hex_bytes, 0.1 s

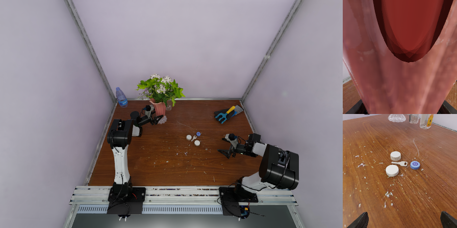R 325 807 399, -77 44 46, 52 1 85, 89. L -87 754 623, 85 -1 53, 53 -3 -85, 69. Camera 891, 0 78 63, 100 0 0

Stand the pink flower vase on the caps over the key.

800800800800800800027800800800800800800B19
